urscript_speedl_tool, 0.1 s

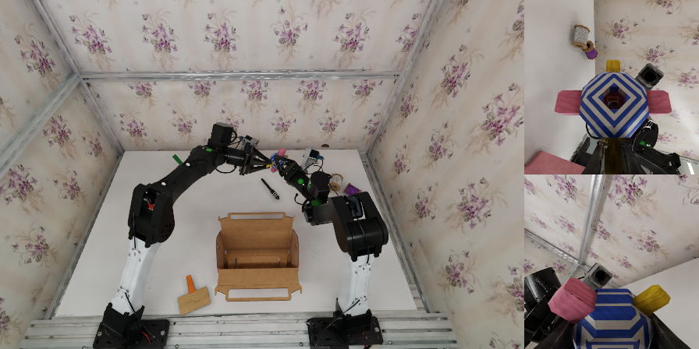R 67 677 634, -63 -12 76, 33 85 41, 60. L 24 667 613, 96 28 -1, 28 -96 6, 15. Camera 885, 1 76 65, 100 -1 0

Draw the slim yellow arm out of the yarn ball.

speedl(in_tool([0.024, 0.038, 0.002, 0.01, -0.04, 0.00]), a=5) # right
rq_move(202) # right
speedl(in_tool([-0.044, -0.012, -0.033, -0.01, -0.02, 0.02]), a=5) # left
rq_move(255) # left
